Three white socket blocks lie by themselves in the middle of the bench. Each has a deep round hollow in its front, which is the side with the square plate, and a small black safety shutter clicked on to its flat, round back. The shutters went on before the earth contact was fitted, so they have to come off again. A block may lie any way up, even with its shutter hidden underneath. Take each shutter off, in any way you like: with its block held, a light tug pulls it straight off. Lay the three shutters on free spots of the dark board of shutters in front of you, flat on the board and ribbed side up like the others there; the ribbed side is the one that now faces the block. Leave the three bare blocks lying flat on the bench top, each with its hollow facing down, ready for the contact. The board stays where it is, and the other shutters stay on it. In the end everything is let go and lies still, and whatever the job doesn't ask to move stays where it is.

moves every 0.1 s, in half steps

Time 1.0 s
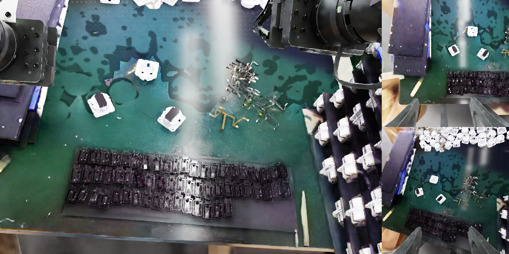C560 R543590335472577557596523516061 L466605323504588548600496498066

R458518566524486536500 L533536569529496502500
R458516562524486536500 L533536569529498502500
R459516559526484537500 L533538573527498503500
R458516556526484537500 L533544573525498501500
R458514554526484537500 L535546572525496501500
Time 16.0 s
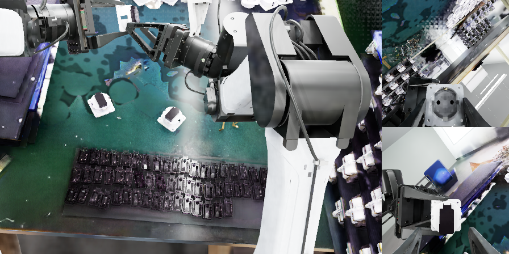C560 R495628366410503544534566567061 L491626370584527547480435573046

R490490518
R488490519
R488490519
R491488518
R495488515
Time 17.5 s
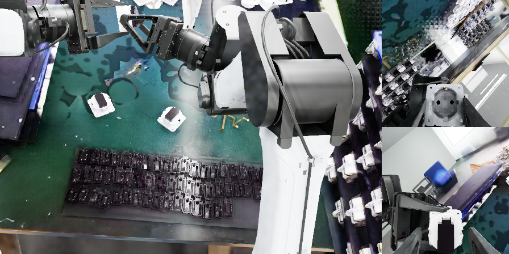C560 R492626369411502545534566566055 L491626370584527547480435573046

R502498500502498500472
R500498500502498500485
R500498498502498500493
R500498498502500500493
R500498500502500500493
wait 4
L500500500500500500514
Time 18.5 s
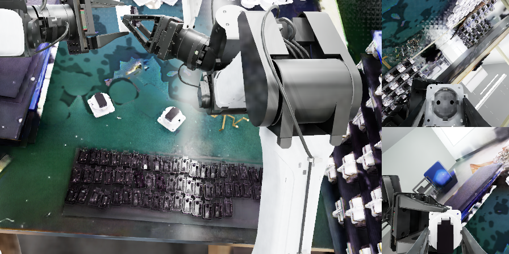C560 R492627369411502545534567566041 L491626370584527547480435573047

L500500500500500500510
L500500500500500500507
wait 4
L488496492
L475492487
R502500500504500499490 L463486479500502502500
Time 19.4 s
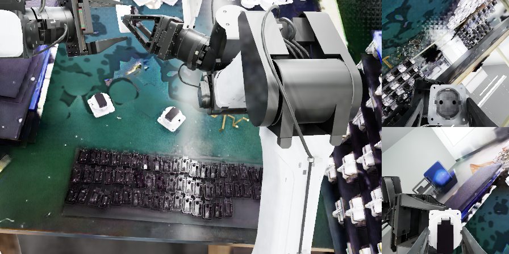C560 R492627369411502545535566567041 L489628369584528547479437575056

R504500499507500496490 L456476474502504502500
R506502499516500489504 L466466472505510505500
R507504496525502483500 L478454474510514508500
R511508496532502477490 L490442480515520511500
R515508495537502472490 L496436482517522513500
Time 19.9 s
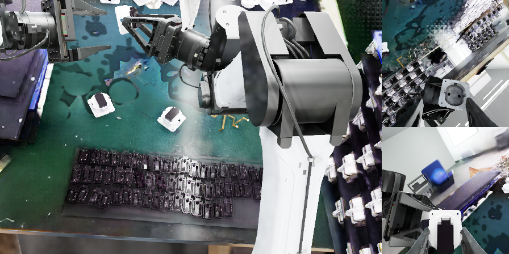C560 R493627369411503545539553575041 L483629366584533543485438577056

R519508494539504470504 L499440484517522513500
R521506492541504469500 L502448479513520512500
R520500490543504469490 L504456481511520512500
R520494490545504468490 L507460482509520512500
R520494490544504466504 L509466486509520512500
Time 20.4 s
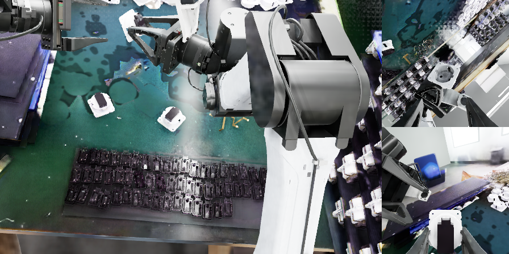C560 R496630369412507546547524585041 L484622364585538536499433574056

R521496492544504466500 L513478485505520513500
R521498492544504466490 L513490485503520514500
R521500492545504468490 L513496485499518516500
R520502490545506468504 L517494484501520516500
R520500490545506468500 L519490484501520516500
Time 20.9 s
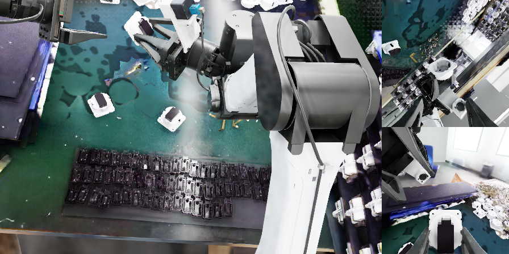C560 R499632368414510550549490586041 L485620364585544528512432572056

R521496492545506468490 L520490486501520516500
R521490494546504468490 L520494486501518516500
R523490493546504468504 L524496487501518516500
R523492491546504468500 L526498487501518516500
R520494490545506468490 L529498490501518516500
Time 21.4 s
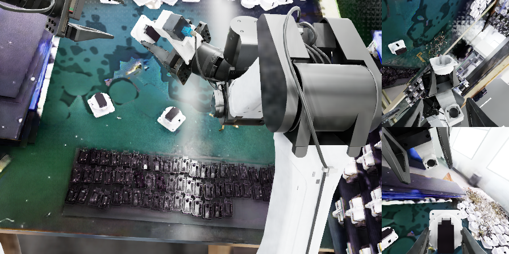C560 R502633368417512554545457578041 L489620363583552520525432569056

R519492492543506471490 L527500490501518516500
R515486493532504477504 L519498492500512512500
R513482495525504485500 L515500493500510508500
R511482496520504488490 L513502493499508506500
R511486494516504490490 L516500497501508506500
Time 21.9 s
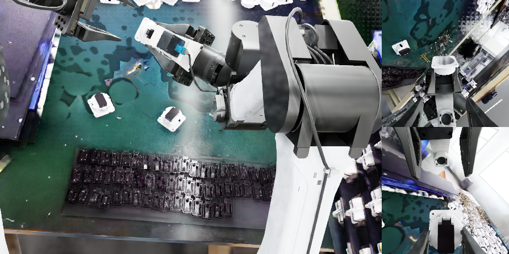C560 R504634368419512557539438568041 L493621362581556515534434567056

R511488494511502492504 L518502498501506506500
R509486494507502494500 L520500500501506504500
R509488492504502497490 L515498501
R507488493 L509498502
R505486493500502500504 L505494503
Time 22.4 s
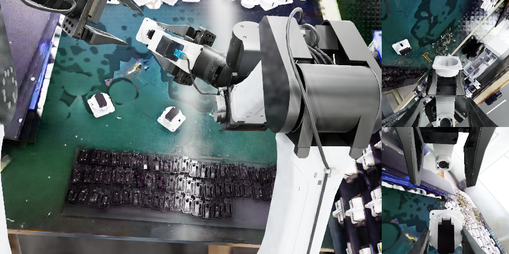C560 R504634368419512558537434565041 L495623362581558512536435567056

R505486493 L503492504
R505488495498502502490 L502490502
R504496497 L502492502
R502504498496502501504 L502492502
R502504498 L502496500
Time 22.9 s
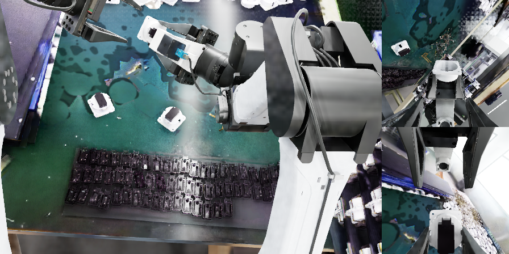C560 R505632367420511559537433564041 L495621363580558513537434566056

R500502500496500501490
hold
R498500500498500500504
hold
R500498500500500500490
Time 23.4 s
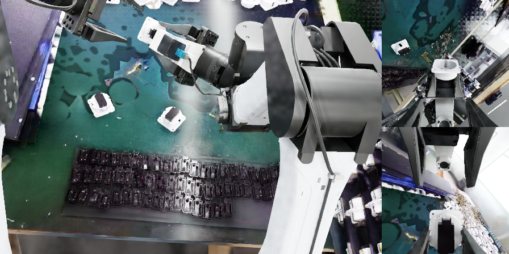C560 R505632367420512559538434565041 L495621362580558513537435566056

hold
R498500500500500500504 L510506500504500499489
L518510500504500499489
R500500500500500500490 L527516501504502497494
L529510504506500499500
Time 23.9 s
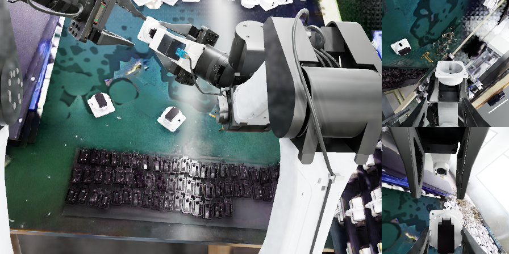C560 R505632367420512559538434565041 L498624361581558511538435566046

R500500500500500500504 L526506509508498498500
L522506508505498497500
R500500500500500500490 L512496510506496499500
L510492510506496499500
R498500500500500500504 L510496508
